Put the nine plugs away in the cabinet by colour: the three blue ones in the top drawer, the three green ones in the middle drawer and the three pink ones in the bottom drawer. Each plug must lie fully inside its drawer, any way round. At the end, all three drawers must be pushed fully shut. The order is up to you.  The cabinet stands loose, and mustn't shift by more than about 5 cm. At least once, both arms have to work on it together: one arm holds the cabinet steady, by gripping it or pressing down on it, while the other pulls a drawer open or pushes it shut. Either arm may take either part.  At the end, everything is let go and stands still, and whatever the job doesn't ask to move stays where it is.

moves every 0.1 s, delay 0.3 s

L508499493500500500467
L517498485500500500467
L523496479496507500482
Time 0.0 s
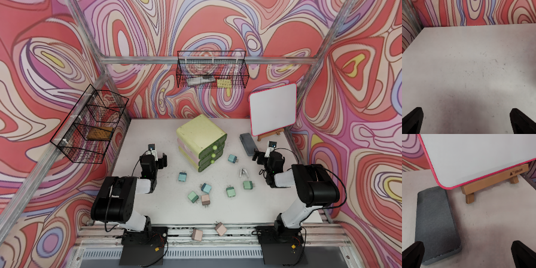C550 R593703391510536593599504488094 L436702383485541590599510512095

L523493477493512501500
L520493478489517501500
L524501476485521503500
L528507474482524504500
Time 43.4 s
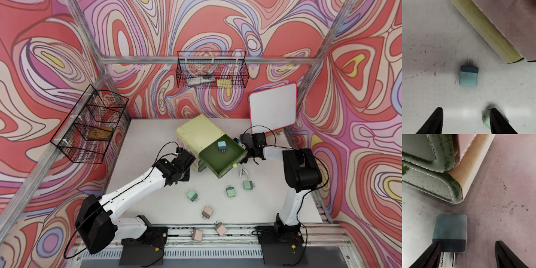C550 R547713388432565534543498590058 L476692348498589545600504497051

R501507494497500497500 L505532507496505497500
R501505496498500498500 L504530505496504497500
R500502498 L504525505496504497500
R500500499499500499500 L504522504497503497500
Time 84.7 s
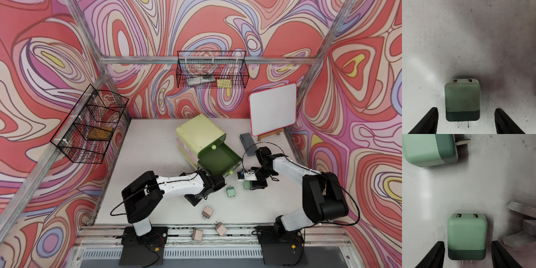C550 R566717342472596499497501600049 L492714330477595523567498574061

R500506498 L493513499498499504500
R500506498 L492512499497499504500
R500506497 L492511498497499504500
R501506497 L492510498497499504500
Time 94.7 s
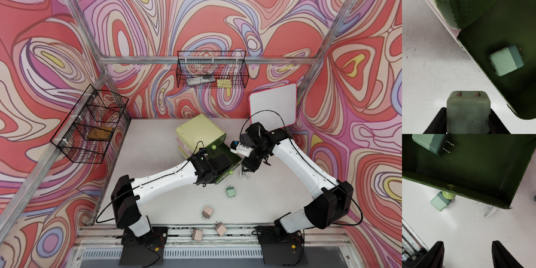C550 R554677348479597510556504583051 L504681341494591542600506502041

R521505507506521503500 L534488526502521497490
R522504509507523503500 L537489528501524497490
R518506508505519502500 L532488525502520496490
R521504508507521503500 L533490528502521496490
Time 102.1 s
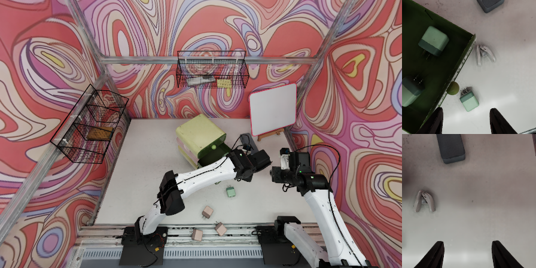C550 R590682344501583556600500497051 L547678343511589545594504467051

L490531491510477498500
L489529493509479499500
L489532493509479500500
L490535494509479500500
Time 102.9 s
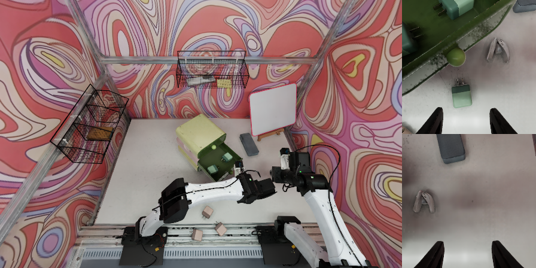C550 R590682344501583556600500497051 L545692334499582557600497506051

L491532501504495508500
L492529500504496508500
L491529500503498509500
L490529499503498509500
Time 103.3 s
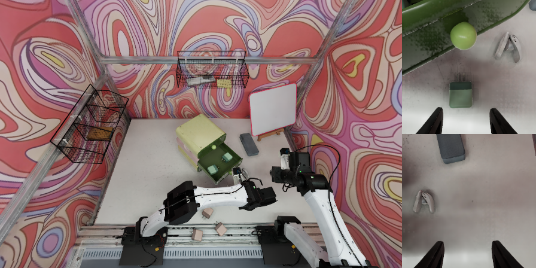C550 R590682344501583556600500497051 L545700332494581558598495517051

L490528500503499510500
L491528500503499510500
L490527500502499510500
L489524501502499510500
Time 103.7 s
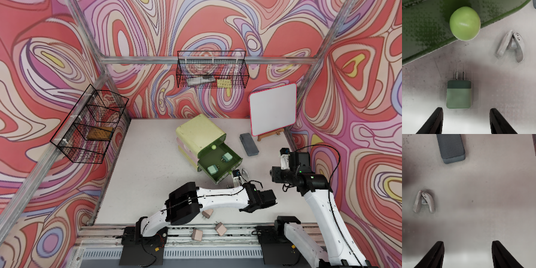C550 R590682344501583556600500497051 L545703331493581559598493520051

L489521501502499510500
L489520501502500510500
L488520501502500510500
L489519501502501510500
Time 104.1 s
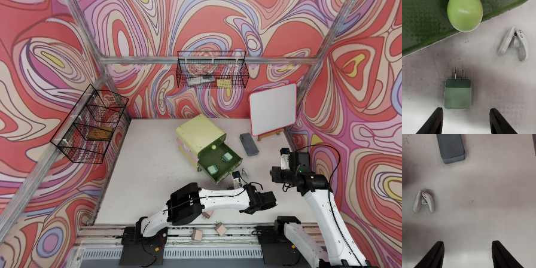C550 R590682344501583556600500497051 L546705331493581559598493521051

L488519501502501511500
L490516501502501509500
L491510500501500507500
L493503500501500504500
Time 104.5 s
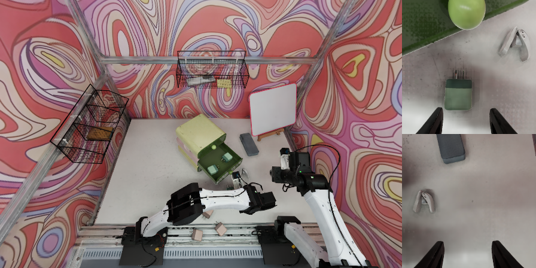C550 R590682344501583556600500497051 L545707331492580559598494521051

L497498501
L499498500
hold
hold
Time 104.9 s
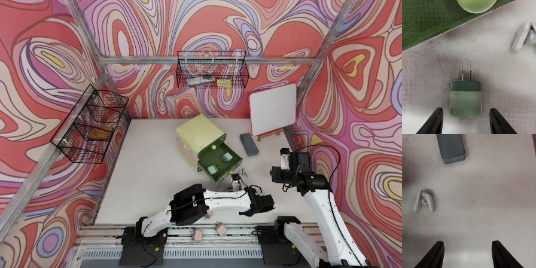C550 R590682344501583556600500497051 L543711331486579560598501521051

hold
hold
L500504502499500500513
L500510504499501499513
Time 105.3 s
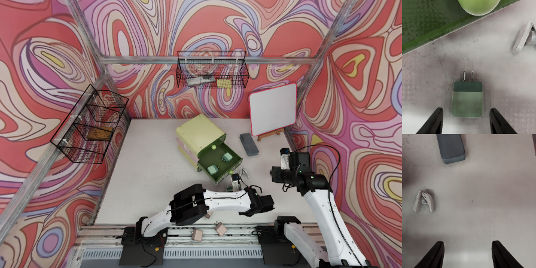C550 R590682344501583556600500497051 L543711331486578561598502521051

L500510504499501499507
L501513503
L504510503
L504511503
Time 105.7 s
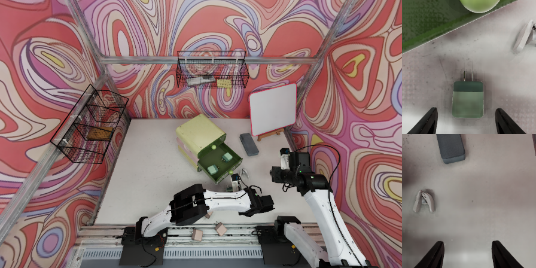C550 R590682344501583556600500497051 L542712331485578561598502521063

L503512503
L503512503
L503514503
L502514503
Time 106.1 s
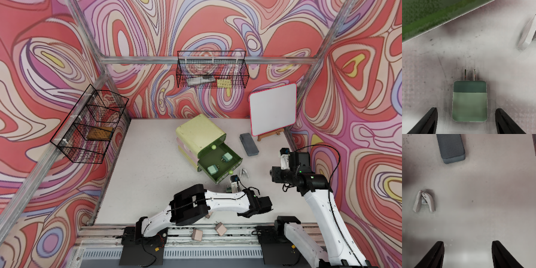C550 R590682344501583556600500497051 L542714331486578561598502520063

L502512503
L502509503
L502506503
L501506503
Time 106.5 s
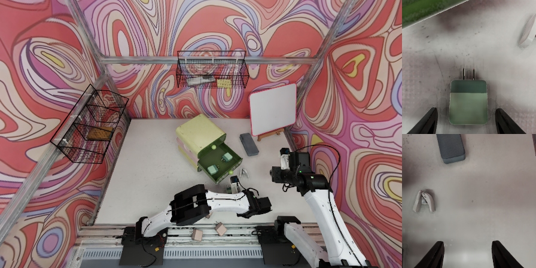C550 R590682344501583556600500497051 L542717331487578561598501520063

L501506503
L501505502
L500504502
L500502501
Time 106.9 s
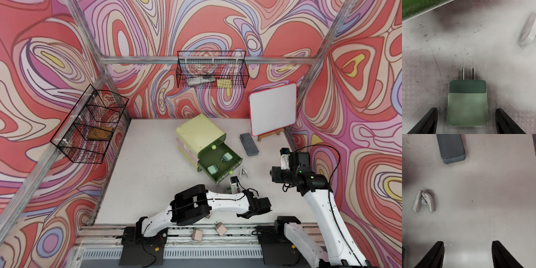C550 R590682344501583556600500497051 L543718331487578561598501519063

hold
hold
hold
hold
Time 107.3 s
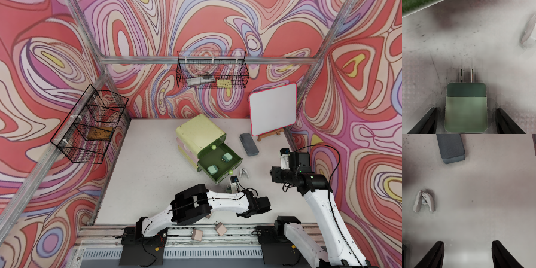C550 R590682344501583556600500497051 L543718332487578561598501520063

L500500500499500500465
L500500500500500500465
L500500500500500500481
L500499500500500500488
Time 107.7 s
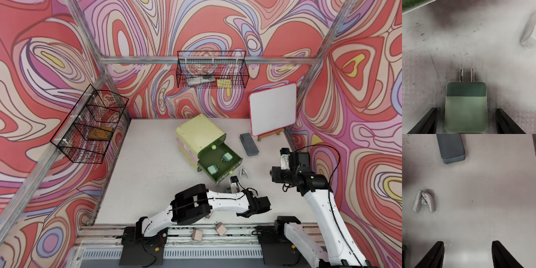C550 R590682344501583556600500497051 L543719332487579560598501520055

L500499500500500500488
L500500500500500500488
L501491494
L502483489
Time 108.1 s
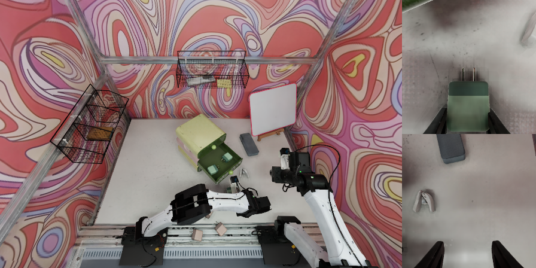C550 R590682344501583556600500497051 L543719332487579560598501520041

L505463485503506502490
L509445484506511502490
L511428487508516501490
L512412495510519500490
L508423502509514498490
L506422510509514498490
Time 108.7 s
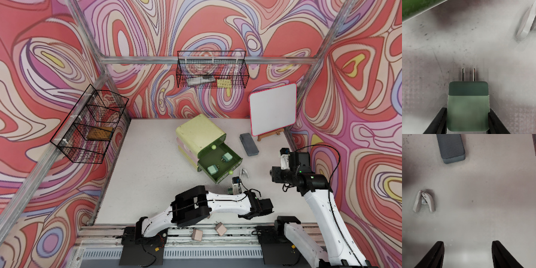C550 R590682344501583556600500497051 L543716329486579560599504517041

L502425513508516501490
L495425521505518502490
L488421530504518500490
L478432535501517499490
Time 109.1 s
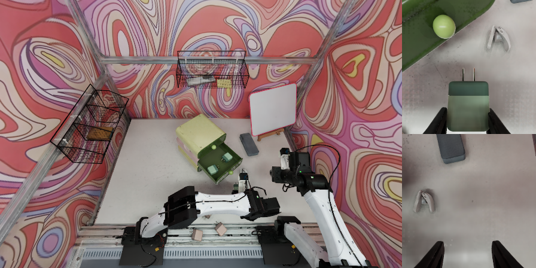C550 R590682344501583556600500497051 L547697327497576565600505499041

L474447534499517499490
L475465529497517501490
L479477527495518501490
L481482527494518500490
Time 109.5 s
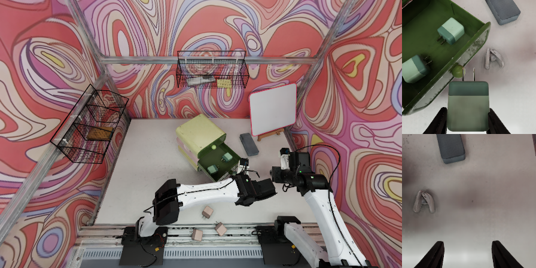C550 R590682344501583556600500497051 L542680337504576565598509484041

L479483527494518499490
L481486528495517498490
L484489529496517497490
L489492527497515497490
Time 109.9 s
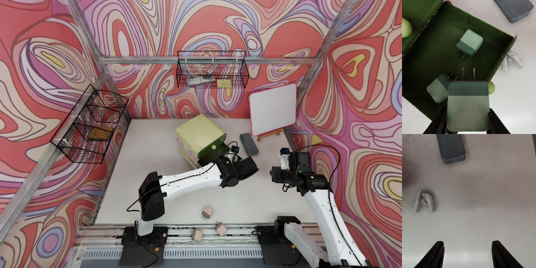C550 R590682344501583556600500497051 L532677346505580559595514473041

L496502525499512495490
L504507522502509493490
L508509518503507493490
L513506517505505492490
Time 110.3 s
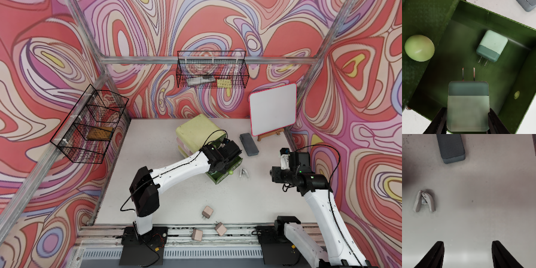C550 R590682344501583556600500497051 L522680356507586550591515461041

L516503517506503491490
L516506515505502492490
L515506514504502493490
L514504513504501494490
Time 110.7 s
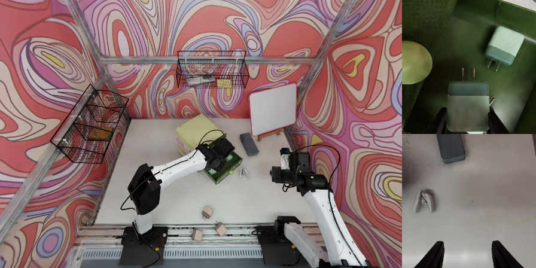C550 R590682344501583556600500497051 L519688361509588547588514456041

L513501512504501494490
L511501510504501494490
L509503509503501495490
L509503508503501496490
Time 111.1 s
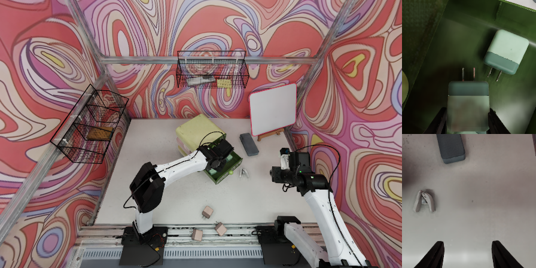C550 R590682344501583556600500497051 L521692364512587548588513455041

L510502509503501495490
L510498508503500495490
L509494507503500495490
L509493506503500495490
